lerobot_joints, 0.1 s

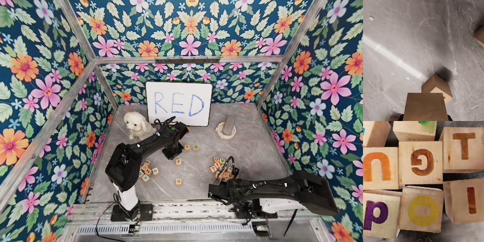R joints 76 74 29 -50 25 103, 104 -186 26, 39 -19 -90, -43 -90 1, 0. L joints -37 102 77 -63 1 -76, 262 102 90, -1 -1 -100, 62 -78 0, 29. Camera -100 61 875, 62 -1 -79, -2 -100 0
{"right_j1.pos": 76.3, "right_j2.pos": 74.4, "right_j3.pos": 28.8, "right_j4.pos": -50.2, "right_j5.pos": 25.0, "right_j6.pos": 103.4, "right_grip.pos": 0, "left_j1.pos": -37.3, "left_j2.pos": 102.4, "left_j3.pos": 77.3, "left_j4.pos": -63.3, "left_j5.pos": 0.8, "left_j6.pos": -76.2, "left_grip.pos": 31}

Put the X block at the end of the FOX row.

{"right_j1.pos": 76.3, "right_j2.pos": 74.6, "right_j3.pos": 28.9, "right_j4.pos": -50.2, "right_j5.pos": 24.9, "right_j6.pos": 103.3, "right_grip.pos": 0, "left_j1.pos": -42.4, "left_j2.pos": 106.6, "left_j3.pos": 83.0, "left_j4.pos": -65.7, "left_j5.pos": 0.2, "left_j6.pos": -72.2, "left_grip.pos": 0}
